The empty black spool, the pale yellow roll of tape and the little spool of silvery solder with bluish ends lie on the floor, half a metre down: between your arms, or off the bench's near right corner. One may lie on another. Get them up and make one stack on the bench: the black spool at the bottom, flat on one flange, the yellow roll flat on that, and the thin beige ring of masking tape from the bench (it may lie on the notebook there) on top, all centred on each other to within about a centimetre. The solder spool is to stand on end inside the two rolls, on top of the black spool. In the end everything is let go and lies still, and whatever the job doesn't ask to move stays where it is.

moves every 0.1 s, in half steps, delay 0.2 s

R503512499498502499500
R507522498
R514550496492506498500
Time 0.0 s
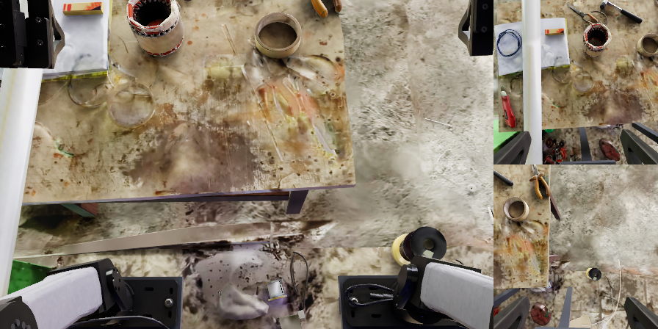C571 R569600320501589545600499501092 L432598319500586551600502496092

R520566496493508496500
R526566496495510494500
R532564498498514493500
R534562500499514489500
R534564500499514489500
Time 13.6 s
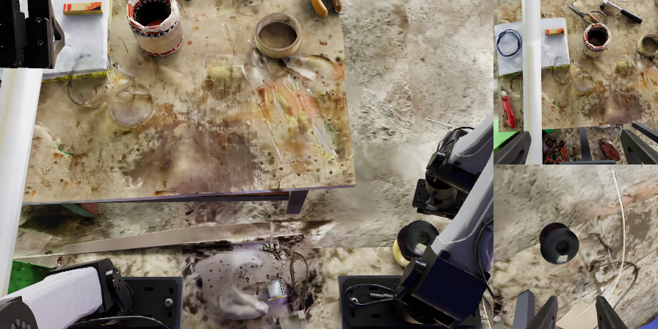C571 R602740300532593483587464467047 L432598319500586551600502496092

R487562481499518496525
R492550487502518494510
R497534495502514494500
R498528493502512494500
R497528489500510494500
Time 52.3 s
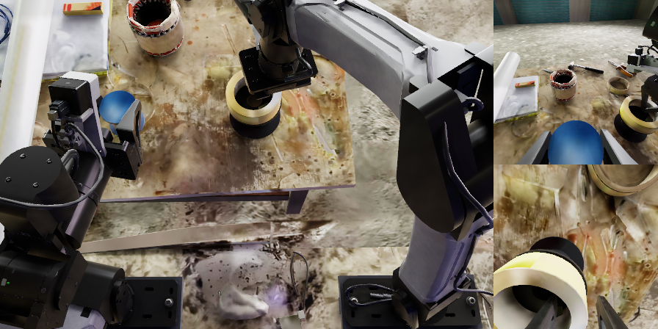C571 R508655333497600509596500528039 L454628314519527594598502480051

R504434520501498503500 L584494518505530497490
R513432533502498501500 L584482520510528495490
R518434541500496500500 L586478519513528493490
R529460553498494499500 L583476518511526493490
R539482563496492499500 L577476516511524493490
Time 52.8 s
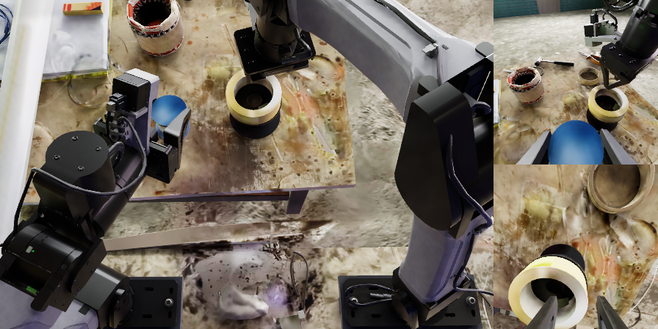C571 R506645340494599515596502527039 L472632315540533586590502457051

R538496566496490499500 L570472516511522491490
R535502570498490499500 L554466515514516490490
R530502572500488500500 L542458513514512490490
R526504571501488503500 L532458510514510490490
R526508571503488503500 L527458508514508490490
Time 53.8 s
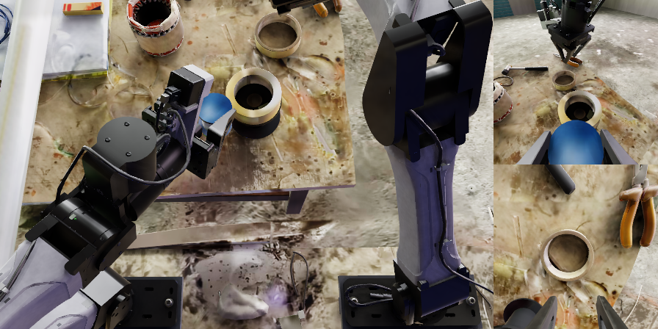C571 R517650370495598520595499530039 L484635317551533580584502446051

R509508530501490504500 L511470505508504494490
R512510529499492504500 L511470504508504494490
R512512521499494504500 L510474503506504495490
R508510513499494504500 L506480502
R506508506499494504500 L502492501
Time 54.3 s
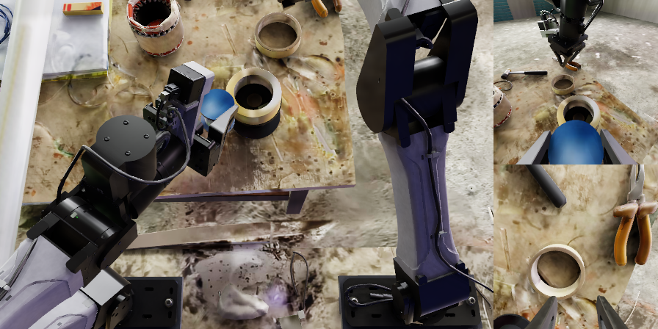C571 R519654376494598520595499532039 L485632318552529580583502445051

R505512504497494503500
R506516506497494503500 L498506499
R506518506497494503500 L497506501
R506518506499496504500 L497506501
R505510506501496504500 L497506501
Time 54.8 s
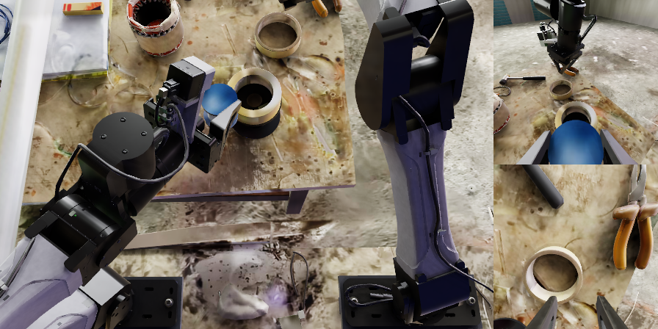C571 R519656376495598519594499533039 L486630318554528580583501444051

R505506506501496504500 L498504499
R504498508501496504500 L498504499
R503494509503496505500 L498504499
R503494509503496505500 L498504499
R503494509503496505500 L498504499
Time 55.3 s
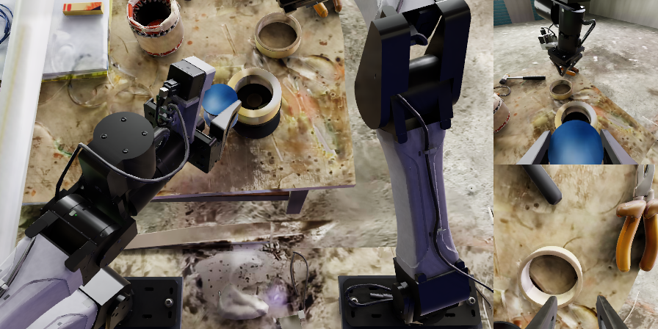C571 R519658376495598518594499533039 L486630318554528580583501444050

R503494509503496505500
R500494506 L501504498
R499496504 L501504498
R495496503 L498504499
R497496501 L497504501
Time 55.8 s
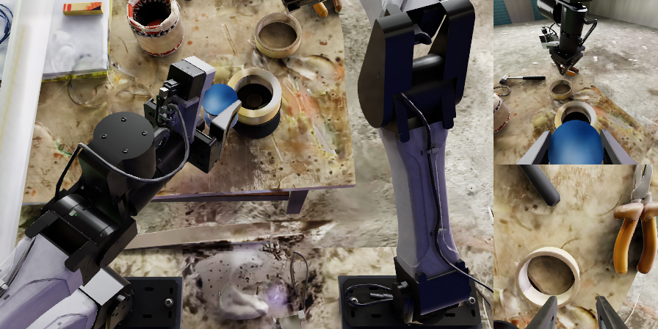C571 R520658377493598518594500535039 L486630318554528580583501444050

hold
L501504498
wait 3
R501506498 L504502508503500499490
R499516496 L510500516
R500526492 L522496530508500494490
R503528490 L532482544516500488490
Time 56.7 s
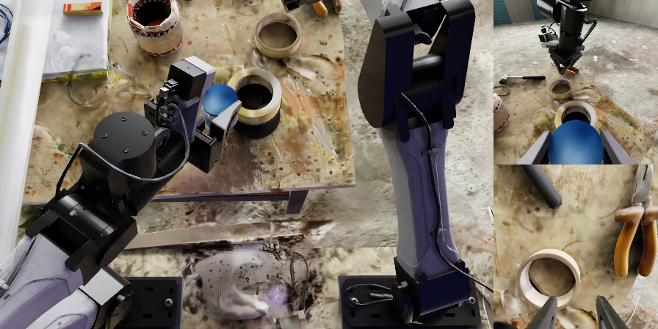C571 R520659378492598519594501535039 L486631318553529579583501444050

R501518498 L538472552524500484490
R499508502506500502500 L538464554529500480490
R498504506508500500500 L534452553534500477490
R499506504508500502500 L533452550535498475490
R499506502506500502500 L529472543527500479490
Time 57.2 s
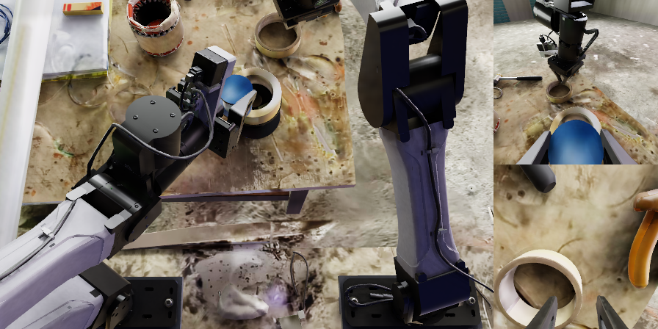C571 R520668376493599516594501535039 L492636326554527580583502444050

R499502504506500502500 L524490537522500484490
R498490506506500502500 L517506526514498490490
R499486502 L511514518506500494490
R501488498 L505502510506498495490
R501488496 L502502507506498495490
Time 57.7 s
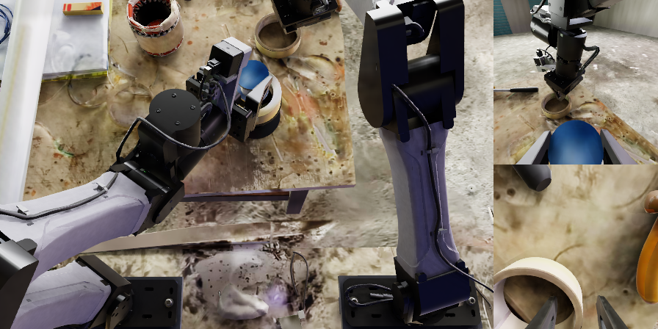C571 R520671376492598517594501535039 L497640333555520581582502443050

R501488496 L501504504503498497490
R502488494 L500514506500498500490
R501488496 L499520504497498501490
R501486498 L499520504497498501490
R499480502 L499518504
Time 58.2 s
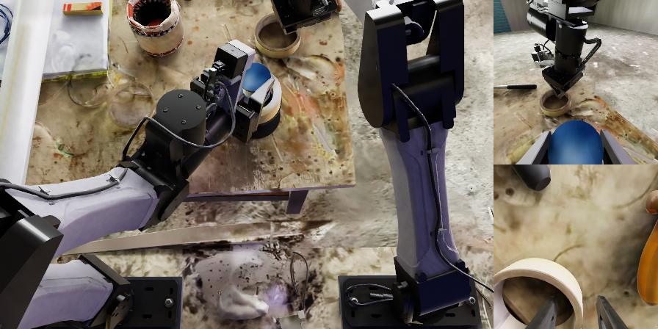C571 R520672376493598516594501535039 L498645334555523580582502443050

R499482502 L499514502498498499490
R499488502 L499512502
L499510502500498500490
R501504498 L497514501
R501506498 L497510501500498500490
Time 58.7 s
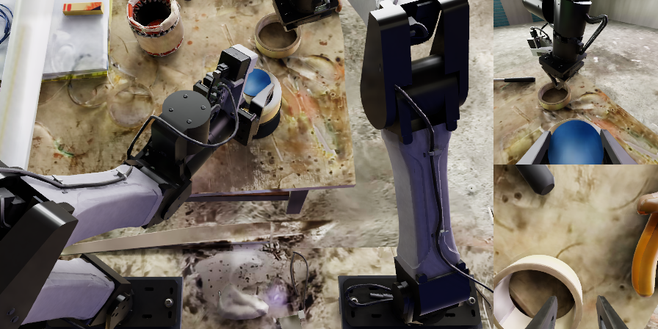C571 R520669376492598519594501535039 L498648334555526580582502443050

R501506498 L497504503
R501506498
R501506498
R501506498
R501506498
R501504498
R501506498
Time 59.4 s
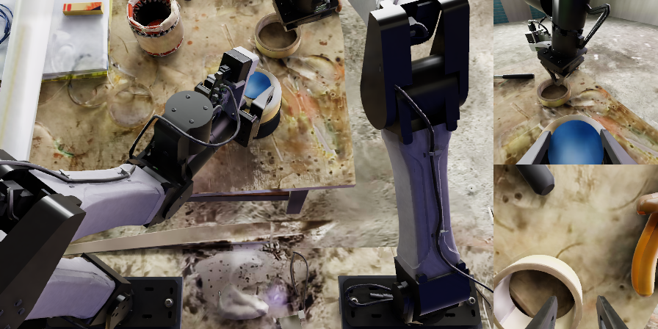C571 R520669376492598519594501535039 L498650334554527579582502443050

R501504498
R501504498 L496502499
L497504497
R501504498 L497506497
L497508497
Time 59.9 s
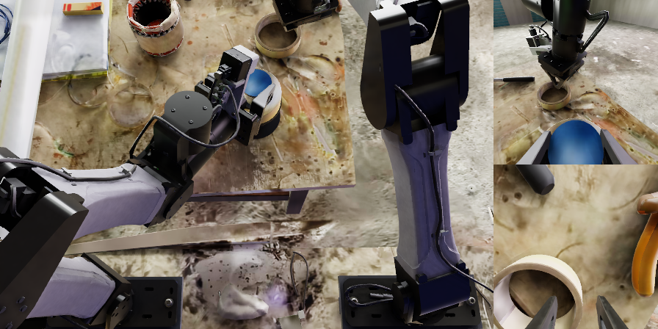C571 R520669376492598519594501535039 L498649335555525580582502443050

L497508497
L497508497
L496506499
hold
hold
hold
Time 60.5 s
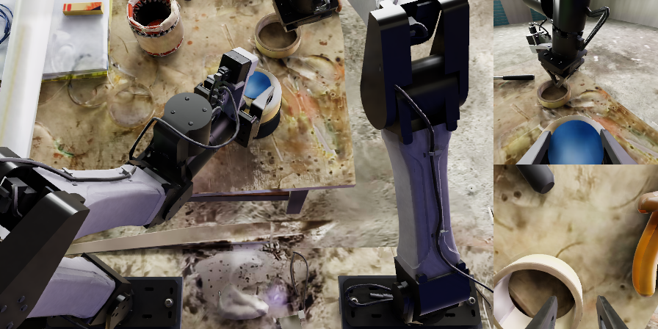C571 R520670376492598518594501535039 L498650334555526580582502443050

R500502500500500500460 L500500500498500499528
R500502500500500500460 L500500500498500499528
R500502500500500500484 L500500500500500500525
R499500502503500499493 L500504500
R499500502502500501493 L499506497
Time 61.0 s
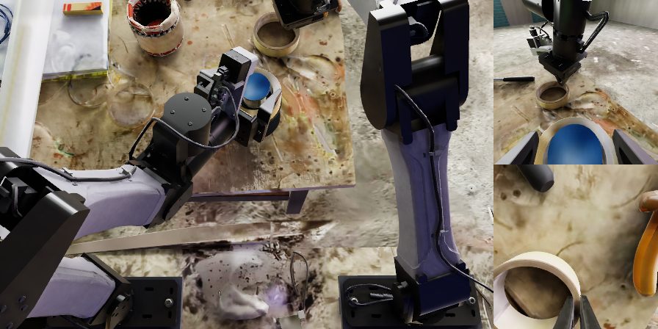C571 R520670376492598518594501535008 L498649335555525580582502443077

R499500502500500500493 L499508497
L499504497
L497502495
R499486502 L491482489
R499472502 L487464481
R499446497 L481444475495498503500
R497420497 L475446471492496504500
R495402484502500501493 L465470478485490508500
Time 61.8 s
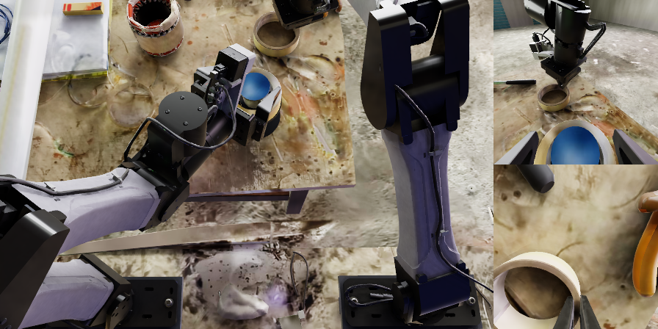C571 R520669376492598519594501535008 L497642333555522581582502443077

R491394468502498501493 L457486489481484509500
R490394457 L456494494481482509500
R486386450503498503493 L440496498479478508500
R477386440503496503493 L422494501479472508500
R470390430503496503493 L411490503479470506500
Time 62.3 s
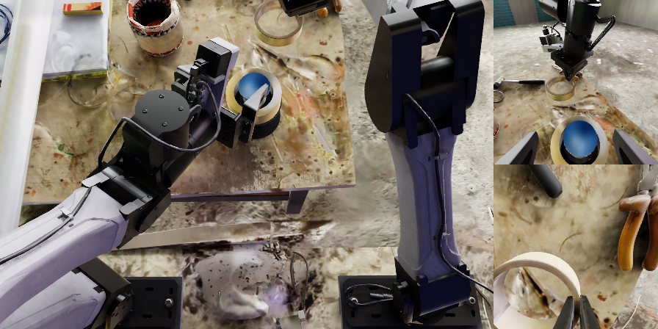C571 R521656373492598519593501536008 L491637329550528582586501448077

R475420433 L430492501484476505500
R477436426496498501493 L427498498481476507500
R478444422494498500493 L420498496481474507500
R479444414494498500493 L407492496481470507500
R472438408 L403488495484470505500
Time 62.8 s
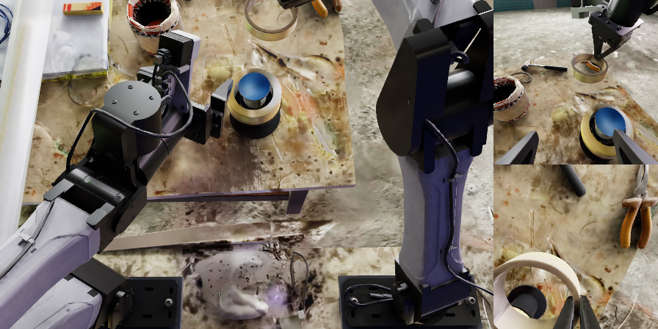C571 R516642365490597522592501540008 L478636329536536586592499461077

R472438403498498499493 L404492493482470505500
R473442406 L407496490481472507500
R478460409499498497493 L416494488482476505500
R486476418 L429492486484480503500
R489486427497500495493 L442490486486484504500
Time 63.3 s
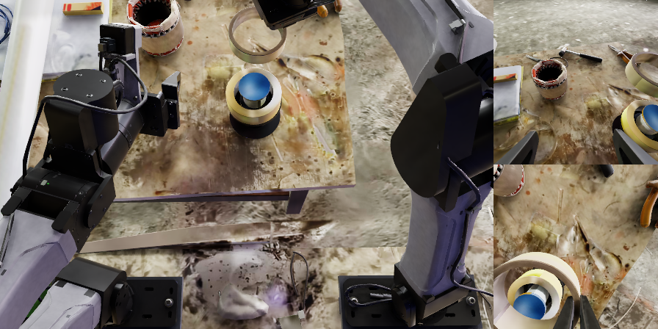C571 R510634348487597519589503545008 L457635329513546588599500485077

R493484443 L458490487489490503500
R495484456 L468488488491494503500
R500490466503504497493 L474486490493498502500
R503494478506504495493 L482484490495500503500
R502496486508504496493 L486484491496500501500
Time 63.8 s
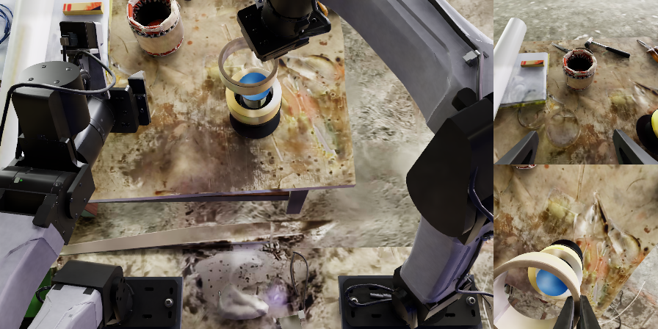C571 R507634337488598515588504547008 L447635328502551586600501497077

R497496495509504497493 L490482493
R498490499511504499493 L492482493497502501500
R499488504511504499493 L492482493
R501486504511504499493 L492482493497502501500
R501484504511504499493 L494482494
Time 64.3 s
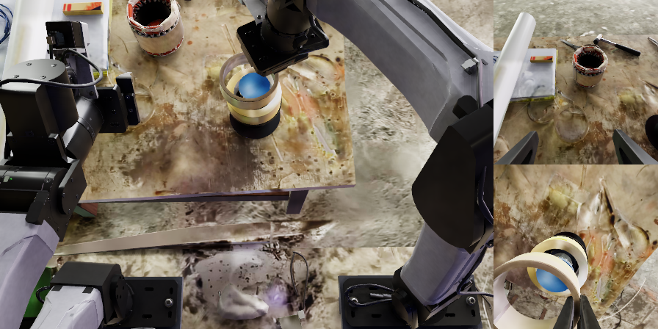C571 R507638334489599513588503548008 L443635327498553584600502501077

R501482504511504499493 L499480496
R501478504511504499493 L504482495
R501476504511504499493 L504482495
R501478504511504499493 L503482497
R501478503509504499493 L503482497
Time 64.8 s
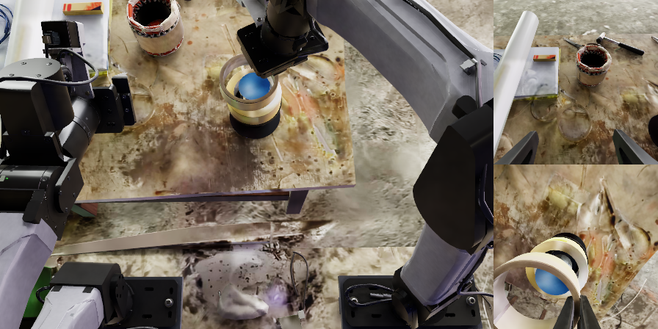C571 R507639334489599513588503548008 L441635327497554584600502502077

R501482503509504499493 L505484497
R501488503505502497493 L505492497
R501494503 L503496497
hold
hold
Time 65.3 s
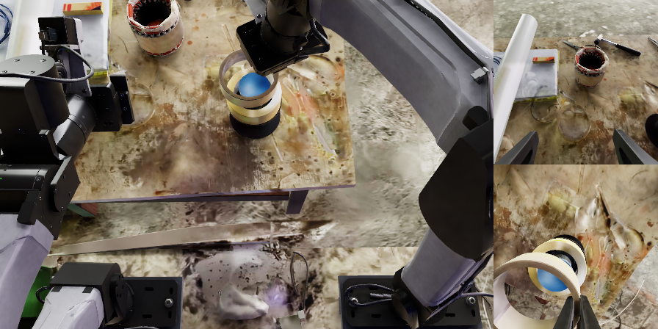C571 R507636334490598518589501546008 L442633326499554584600502500077

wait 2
R504506508498500499493
R508514515497500495493
R508518515
R507524513
R505532510495500496493
R503538509495500496493
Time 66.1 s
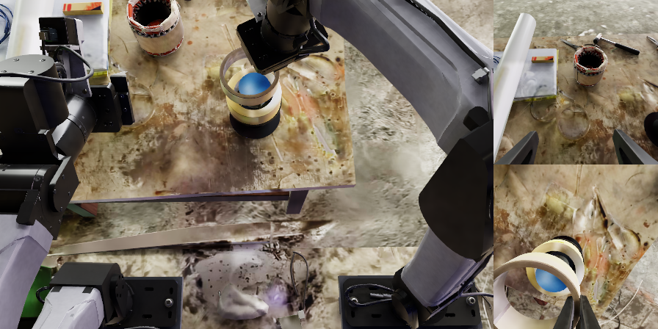C571 R508635334491598519589500546008 L442633326499555584600502500077

R504542508495500496493
R504548508493498496493
R505552504493498496493
R505552504493498496493
R505554504493500496493
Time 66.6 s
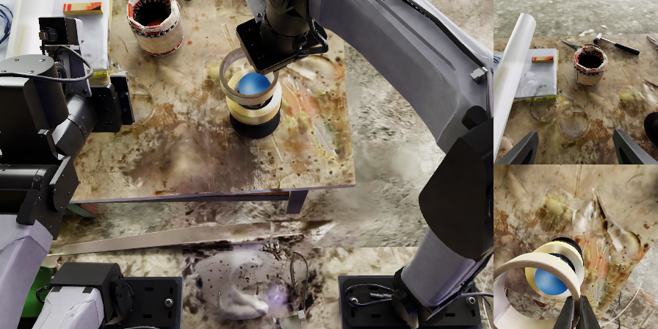C571 R507636335490598519589500546008 L442633326499555584600502500077

R505552506493500496493
R505552506495500496493
R505552504493498496493
R507550504493498496493
R505546504493498496493
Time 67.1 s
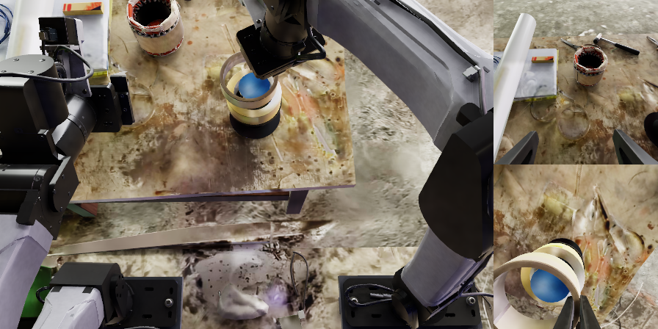C571 R507640335491598519589500546008 L442633326499555584600502500077

R505544504493500496493
R508542502493500496493
R508540502493500496493
R508540502493498496493
R508538502493498496493
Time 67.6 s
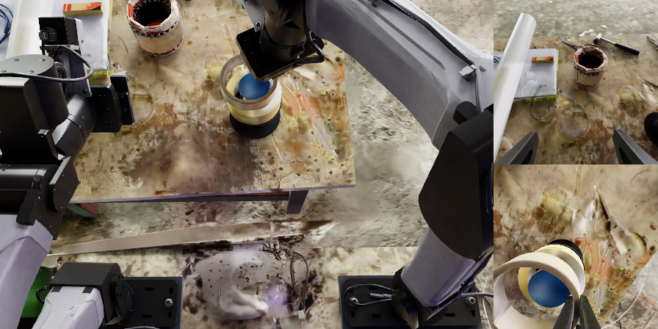C571 R507641335490598519589500546008 L442633326499555584600502500077

R508538500493498496493
R508532500493500496493
R506520502
R503506503
hold
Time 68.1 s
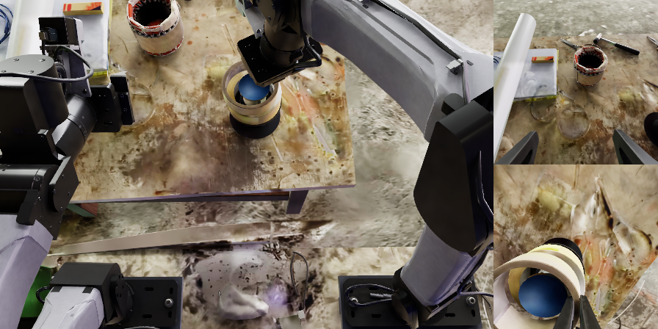C571 R508646335492598516589499546008 L442633326499555584600502500077

hold
hold
hold
R502500501500500500515
R506500502500500500515
